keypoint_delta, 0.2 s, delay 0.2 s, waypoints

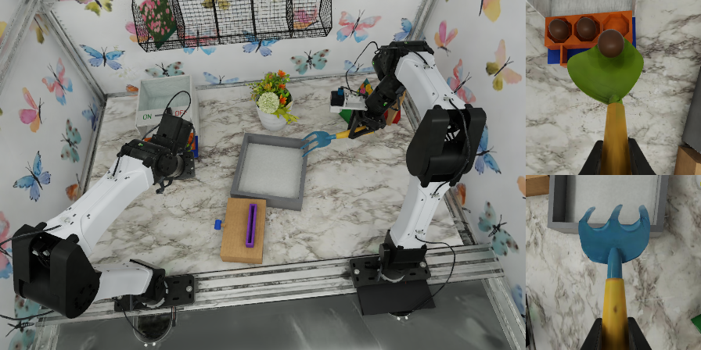R 229 677 532, -41 90 -13, 8 18 98, 23. L -244 697 437, -14 87 48, 99 10 11, 23. Camera 860, -2 86 51, 100 3 0

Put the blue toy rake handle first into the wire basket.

R500500500501503522497495477 L501500528481512467526517473
